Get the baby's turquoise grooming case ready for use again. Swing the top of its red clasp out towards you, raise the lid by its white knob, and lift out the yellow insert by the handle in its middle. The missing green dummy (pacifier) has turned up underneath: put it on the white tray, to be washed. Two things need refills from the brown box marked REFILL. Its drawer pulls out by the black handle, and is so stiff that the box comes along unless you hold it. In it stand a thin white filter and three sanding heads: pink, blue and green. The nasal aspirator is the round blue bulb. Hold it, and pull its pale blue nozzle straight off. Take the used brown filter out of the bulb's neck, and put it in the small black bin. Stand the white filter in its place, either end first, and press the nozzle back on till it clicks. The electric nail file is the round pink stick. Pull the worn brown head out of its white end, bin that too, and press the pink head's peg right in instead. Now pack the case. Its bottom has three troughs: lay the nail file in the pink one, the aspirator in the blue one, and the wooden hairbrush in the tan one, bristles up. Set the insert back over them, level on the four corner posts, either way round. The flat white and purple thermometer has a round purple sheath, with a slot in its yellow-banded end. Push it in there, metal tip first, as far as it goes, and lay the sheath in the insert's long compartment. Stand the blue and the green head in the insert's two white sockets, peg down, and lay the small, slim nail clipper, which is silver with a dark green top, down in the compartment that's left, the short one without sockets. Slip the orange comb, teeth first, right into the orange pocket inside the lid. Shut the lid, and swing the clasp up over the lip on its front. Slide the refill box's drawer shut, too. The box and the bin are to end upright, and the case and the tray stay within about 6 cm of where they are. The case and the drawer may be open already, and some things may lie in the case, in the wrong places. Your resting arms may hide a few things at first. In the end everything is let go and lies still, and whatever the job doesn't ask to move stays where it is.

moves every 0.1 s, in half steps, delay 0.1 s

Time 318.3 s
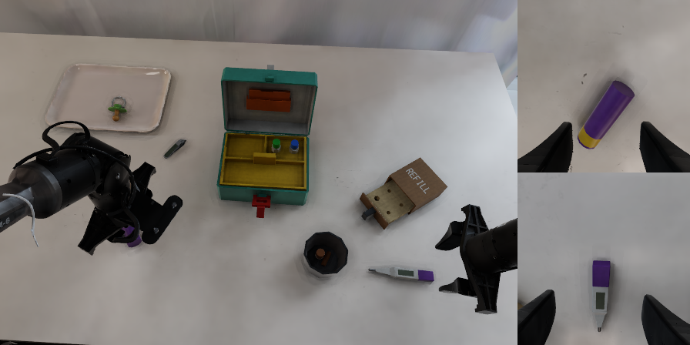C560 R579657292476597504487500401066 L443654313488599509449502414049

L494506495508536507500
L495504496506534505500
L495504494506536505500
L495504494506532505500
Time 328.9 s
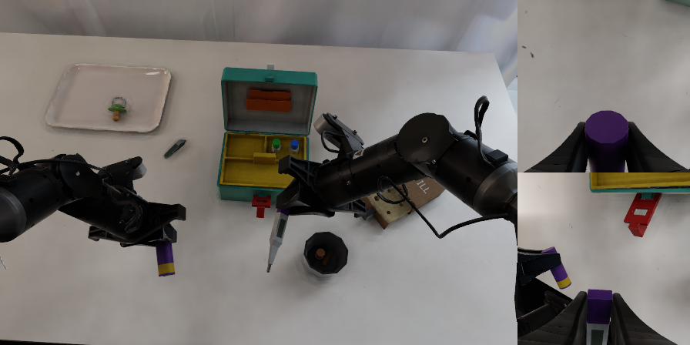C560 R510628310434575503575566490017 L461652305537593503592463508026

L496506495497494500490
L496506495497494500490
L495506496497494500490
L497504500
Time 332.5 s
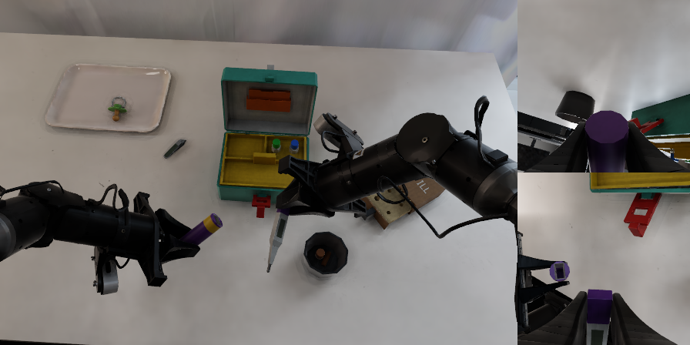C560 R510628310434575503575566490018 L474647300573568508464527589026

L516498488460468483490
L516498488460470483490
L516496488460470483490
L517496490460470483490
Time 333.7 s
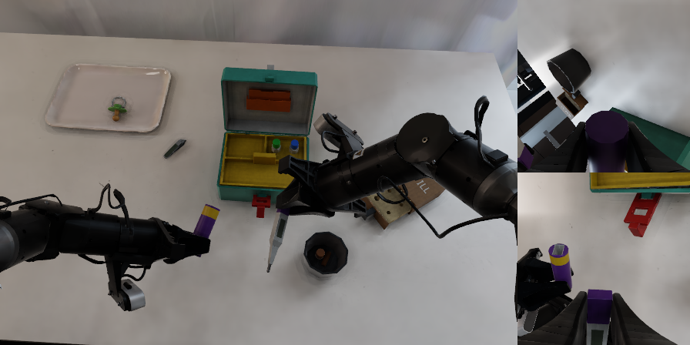C560 R510628310434575503575566490018 L478645299580559513442569544025

L507500490495504496490
L505500494
L504500495
L502500496
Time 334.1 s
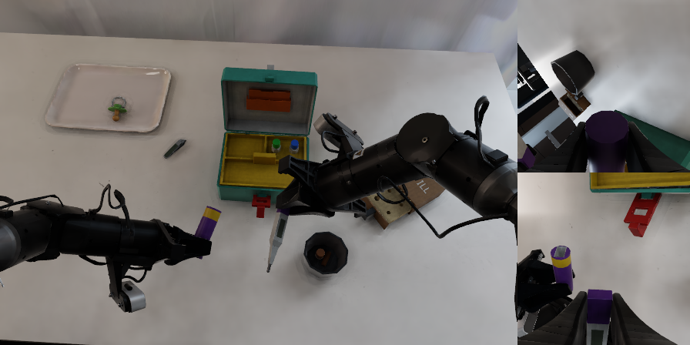C560 R510628310434575503575566490018 L479645298581558511444571543025

hold
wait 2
R501502494509486496490
R498506487517474490490
R500508483525464484490
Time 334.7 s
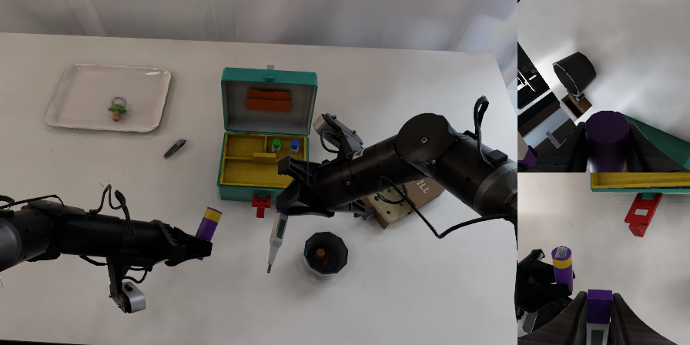C560 R510629310435576503575565494018 L479645298581558511444571543025

R500506483528462481490
R501506482530460483490
R500504483530460483490
R501500484530458483490
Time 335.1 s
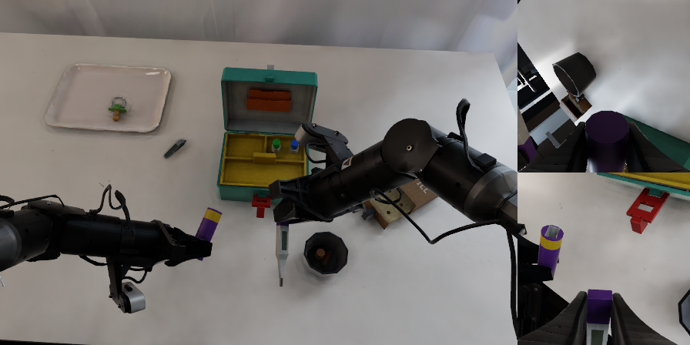C560 R509631306442581500580557518018 L479645298581558511444571543025

R501498484531458484490
R502498483529458486490
R502498483529458486490
R501498484528458484490
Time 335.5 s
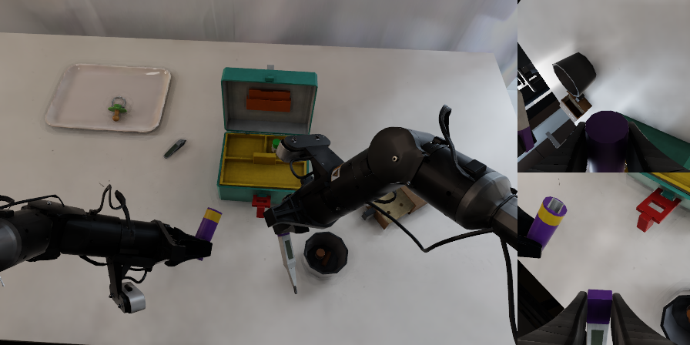C560 R508632303449586499577546544018 L479645298581558511444571543025

R501496484528458484490
R501496484528458484490 L501500502509512506490
R502498483526456485490 L501500502518522514490
R502498486526456485490 L501502502524532519490
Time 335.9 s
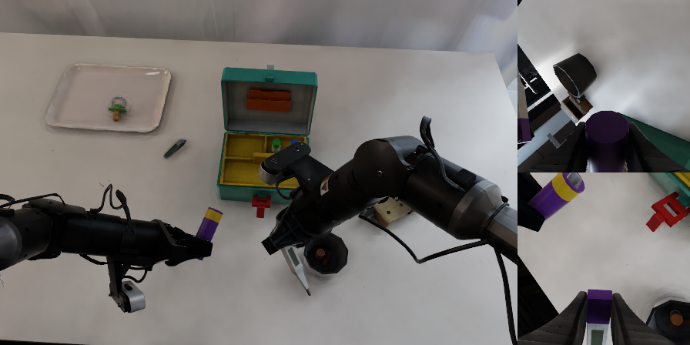C560 R508633299457590499568533566018 L479645298581558509445569546025

R502498486526456485490 L498504504527534522490
R502496486526456485490 L496504508530534523490
R502496486526456485490 L496504508531534524490
R500496487526456485490 L496502508532534523490
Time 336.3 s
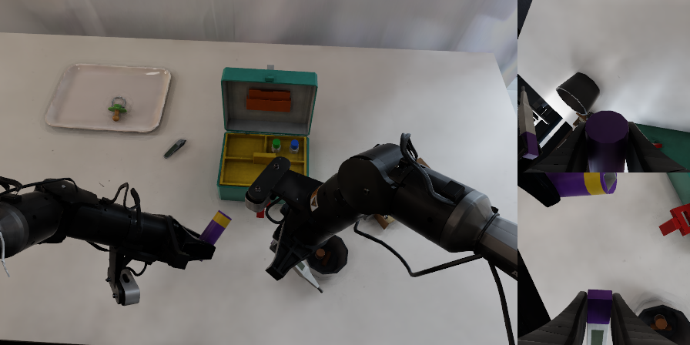C560 R507634296465594501551519584018 L480645297575566500450557564025

R500496487525456486490 L496502511532534523490
R500496487525456486490 L496500511534534522490
R502496489525456486490 L495498514534534522490
R502496489525456486490 L495498514534534522490
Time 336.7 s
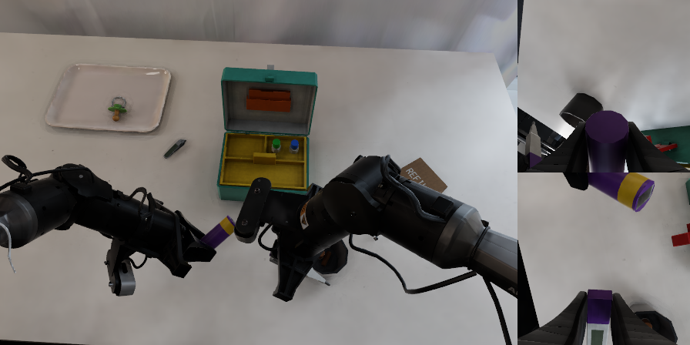C560 R507635292472596504530505595018 L480646297567574495459542581025

R502496489524456485490 L496496515536534521490
R503498488524456485490 L496496515536534521490
R503500488524456485490 L498496517536532521490
R503500488522456486490 L499494518536532521490
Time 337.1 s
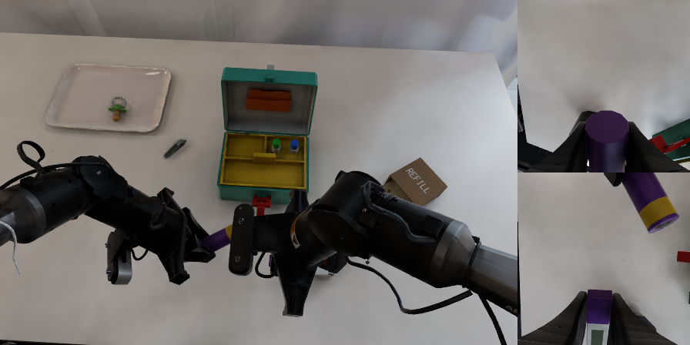C560 R506636290478597509506492600018 L480646297557582493474525593025

R503500488521456484490 L498494521536532521490
R505502486521456484490 L498492521536532518490
R505502486522456483490 L498492521536532518490
R505504486522456483490 L501492522536532518490
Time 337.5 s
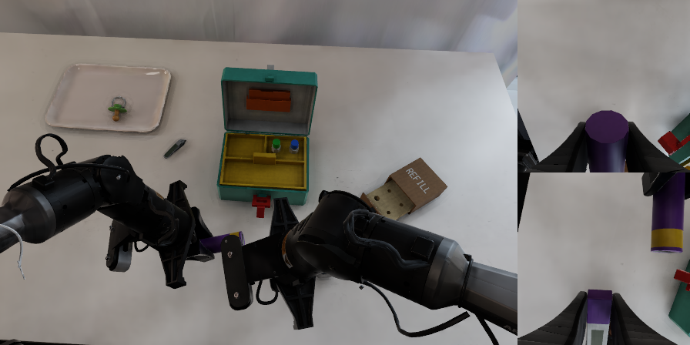C560 R505636287482597514480482596018 L479647298545589495492509599025

R506504488521456484490 L502490523536534518490
R506502488520456483490 L502488523538534517490
R504502489521456484490 L504488522536534515490
R504502489522456483490 L504488522536532515490
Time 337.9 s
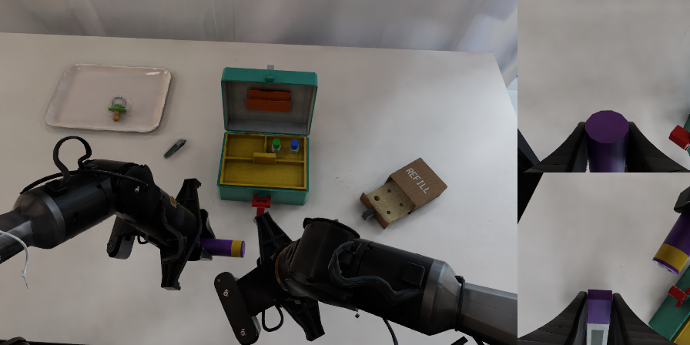C560 R505637283486597520455476586018 L479647298534594500513495599025

R506504488521456482490 L507488522536534515490
R504502489520456483490 L507486522536534515490
R504502489520456483490 L508484521535534514490
R504502489521456482490 L508484521535534514490
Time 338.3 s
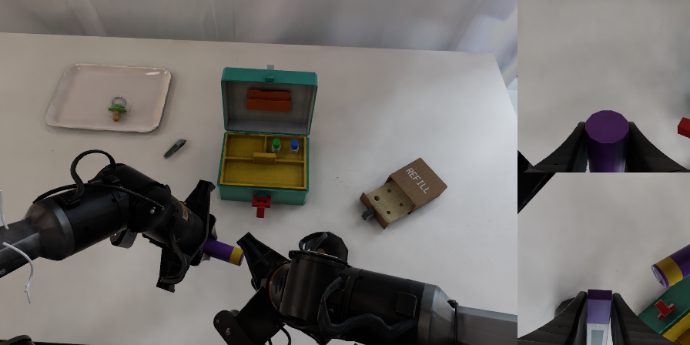C560 R504638280489596526434473570018 L479647299524597508534484593025

R504502489521456482490 L511484522535536514490
R506502491521456482490 L511484522534536512490
R506504491521456482490 L513484520534536512490
R506504491521456482490 L512484519534536512490
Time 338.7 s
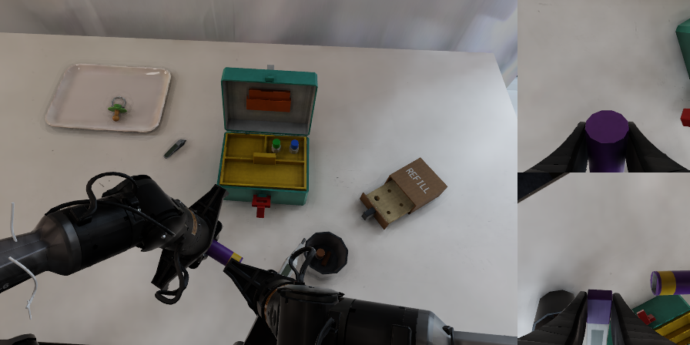C560 R504639277490594533416474548018 L479647300516597518554477581025

R503502490521456482490 L512484516534538512490
R503502490521456482490 L510488513525526506490
R501502492521456482490 L508490511516514501490
R501502492521458482490 L509490508509506496490
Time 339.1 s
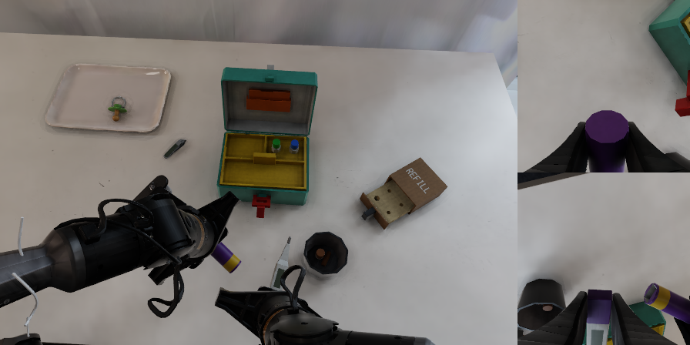C560 R504640274490591540405479523018 L479646302511595528569472567025

R501502492521458482490 L509490506505504494490
R501504492521456482490 L509492506505504494490
R501504492520456480490 L509492506505504494490
R501504492522456479490 L508492504504502495490
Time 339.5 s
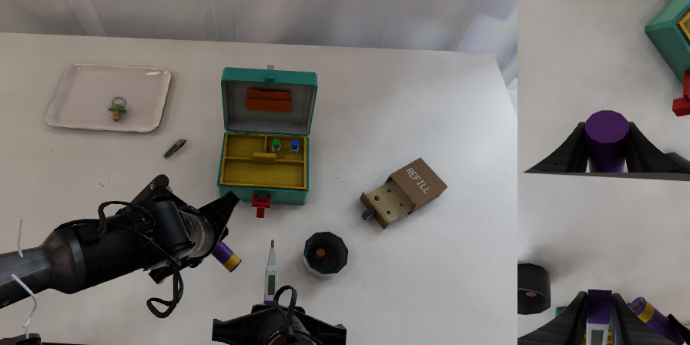C560 R504641272488588546401487499018 L479646302512595529570471566025

R498504491523456480490 L505496504
R498508481523452478490 L501498502
R499512468524446475490
R496516455525440474490
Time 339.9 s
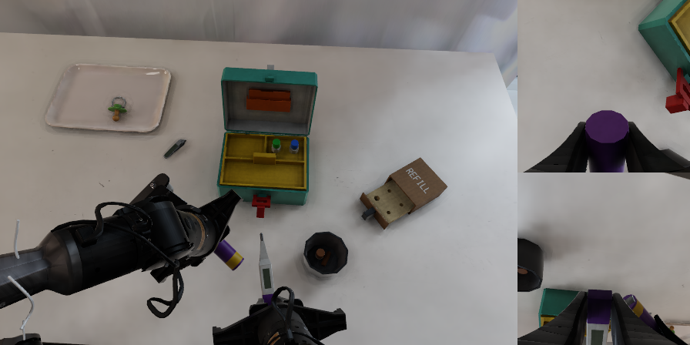C560 R504640274487585551401494485018 L480645303514594531569469565025

R500500500500500500490
R500500500500500500490
hold
hold
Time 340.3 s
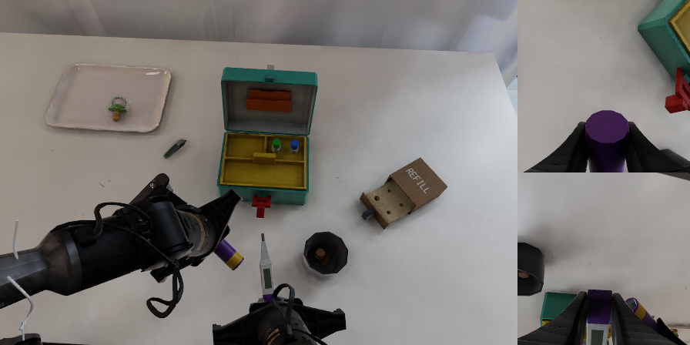C560 R504640274488586550401494487017 L480645303514594531569469565025

R502500503
R502500503
R526488521509498496490
R549480536515496494490
R568470547521496492490
R553474538518498494490
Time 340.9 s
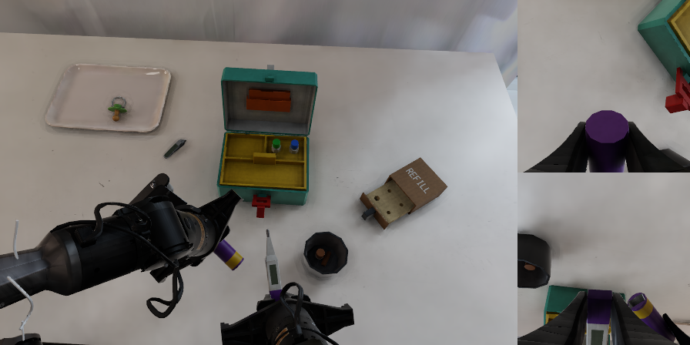C560 R508639277488584553401496484017 L480645303514594531570469565025

R556474541518498494490
R561470544518498494490
R571466552521496492490
R554474539517498492490
